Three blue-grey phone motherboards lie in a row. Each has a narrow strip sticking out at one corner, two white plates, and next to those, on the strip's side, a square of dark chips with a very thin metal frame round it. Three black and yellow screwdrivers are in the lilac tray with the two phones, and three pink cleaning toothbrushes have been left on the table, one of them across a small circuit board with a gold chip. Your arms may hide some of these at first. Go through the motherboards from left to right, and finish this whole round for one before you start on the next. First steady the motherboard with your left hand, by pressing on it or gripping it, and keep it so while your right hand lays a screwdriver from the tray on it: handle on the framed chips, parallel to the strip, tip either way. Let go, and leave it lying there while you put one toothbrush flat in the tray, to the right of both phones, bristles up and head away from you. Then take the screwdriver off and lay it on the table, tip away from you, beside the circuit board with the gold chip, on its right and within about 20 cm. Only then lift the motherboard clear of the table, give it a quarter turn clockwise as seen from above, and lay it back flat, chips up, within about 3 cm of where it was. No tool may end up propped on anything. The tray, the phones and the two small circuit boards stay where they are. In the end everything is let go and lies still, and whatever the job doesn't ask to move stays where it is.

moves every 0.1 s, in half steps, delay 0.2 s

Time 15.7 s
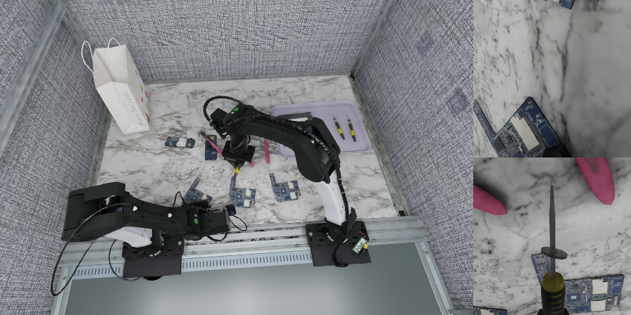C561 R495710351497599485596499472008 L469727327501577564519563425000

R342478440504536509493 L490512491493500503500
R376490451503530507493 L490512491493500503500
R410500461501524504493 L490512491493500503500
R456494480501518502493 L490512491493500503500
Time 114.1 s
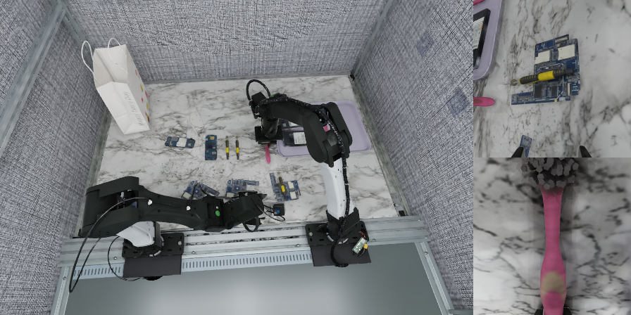C561 R528727385501600498600499506012 L524705323561562549513553416033

R502486499 L504502505482488498500
R502472499 L508502510465474498500
R504438499 L518502519438450496500
R503404503 L519504527417430495500
R549394518 L511516530406412500500
R598394527 L500528523400402506500
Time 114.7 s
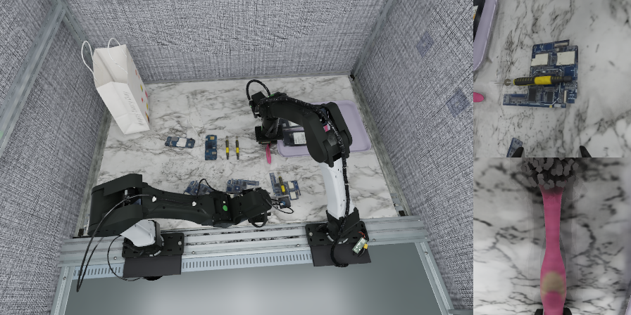C561 R529724384503600496600497506012 L528704325557569545525538411033

R649416531 L493534515402392514500
R667436533 L485534512405386519500
R667458528504492500490 L482532509411380525500
R660470527504488499490 L476530509418374531500
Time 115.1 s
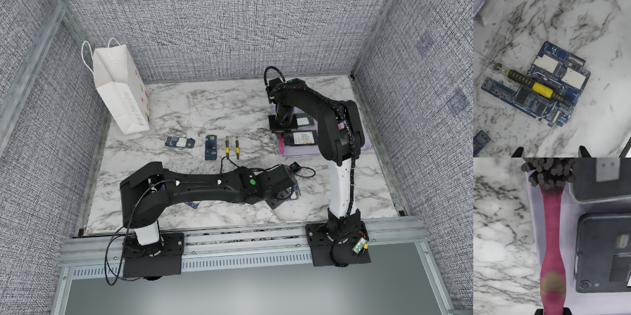C561 R545715390502600496600498502012 L535704333540585533564499424033

R657472530504486500490 L474530510425372539500
R658470534506486500490 L471532509432372547500
R658470534505480502490 L472542511446398544500
R656474533501474504490 L468552512460424541500
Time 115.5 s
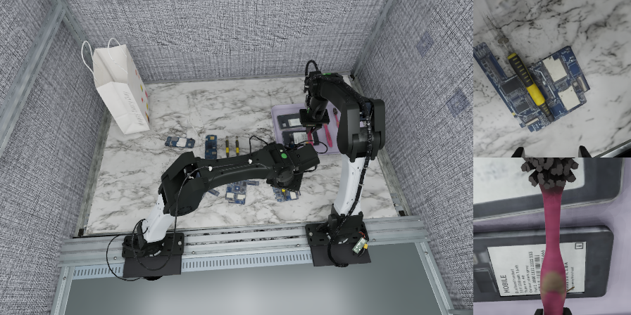C561 R569714394502600495600498500012 L539707338523596518593484467033

R655486535499474503490 L452542497471454537500
R653490536499476503490 L450524487481472529500
R629514541506484498490 L448508481485484523500
R603534544511494496490 L458498484489490517500
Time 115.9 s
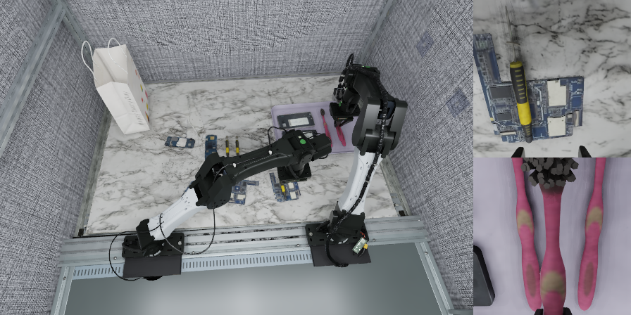C561 R601712401501600497600499504012 L542714343507600504599493511033

R553546527509498496490 L465498488492492514500
R521548526510498498490 L470498490493494511500
R502532516506498500490 L476498494495496510500
R497524508 L481498496497496508500
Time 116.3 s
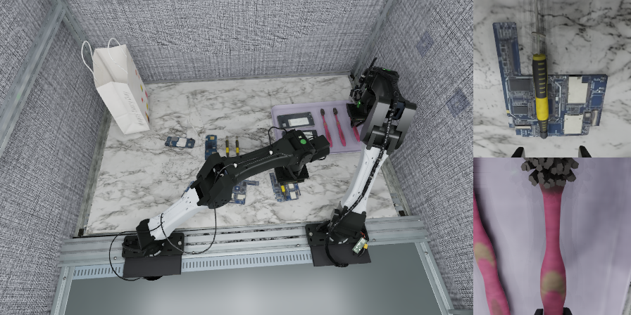C561 R618719404501600498600499505012 L539715341501600501599499515033

R494518502501498502490 L487498499
R492514497499498503490 L494500500
R494504500
R493500503
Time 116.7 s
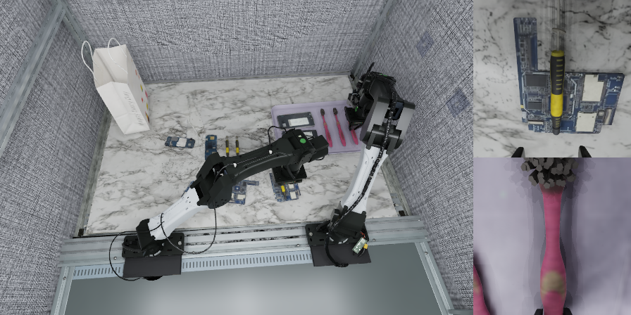C561 R618724404501600498600499505012 L536714340498600499599502517033

R493498505
R493496505
R495496504
R495496504
R495496504
R495496504
R495496504
R497496503
R497496503
R497496503
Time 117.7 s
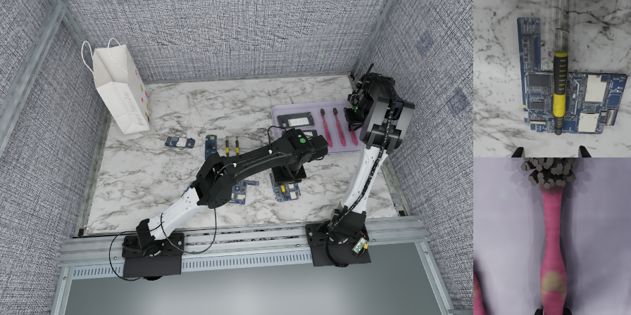C561 R618725404501600497600499505012 L536714340497600499598503517033

R499496503
hold
hold
hold
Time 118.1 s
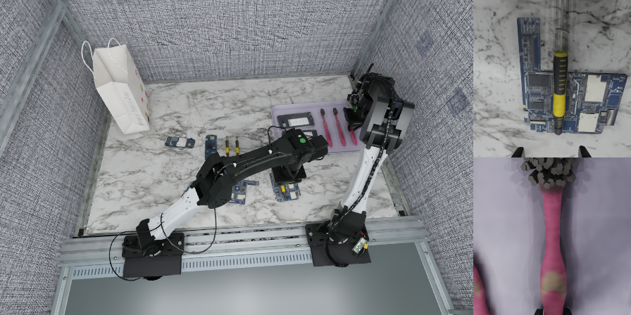C561 R617725404500600498600500506012 L536714340497600499598503517033

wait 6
R501498502500502500520
R501498502500500500520
R500486500500500500517 L519528512503500492500
R499478496 L537552524507500485500
R499454496 L525572520505500490500
